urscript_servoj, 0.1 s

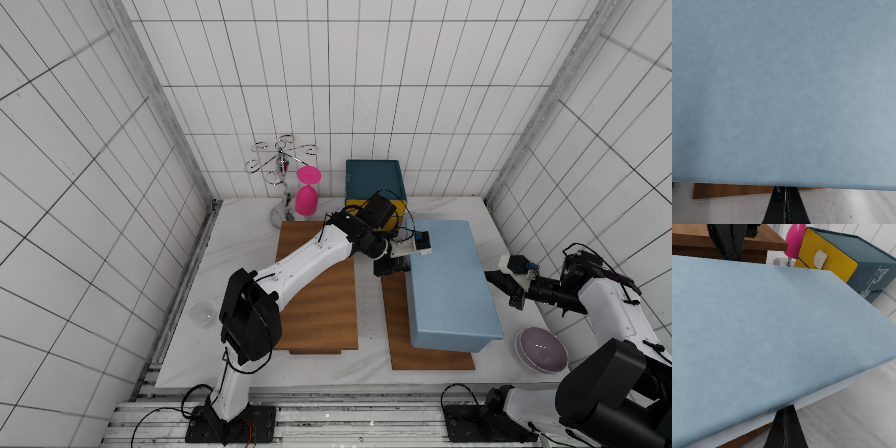R joints -35 81 60 -65 -66 -102, 285 -315 196, 54 73 -41, 84 -48 26, 0. L joints -43 120 113 -50 34 41, 310 -122 191, -7 -72 -69, -100 10 0, 0. Camera -48 58 793, 64 0 -76, 0 -100 0
servoj([-0.6024, 1.4079, 1.0535, -1.1316, -1.1545, -1.7718]) # right
rq_move(255) # right
servoj([-0.7533, 2.0884, 1.9745, -0.8787, 0.5980, 0.7221]) # left
rq_move(255) # left

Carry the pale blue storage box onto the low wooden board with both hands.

servoj([-0.5883, 1.4661, 0.9013, -1.1734, -1.2551, -1.7973]) # right
servoj([-0.8167, 2.1571, 2.0096, -0.8080, 0.6623, 0.7734]) # left
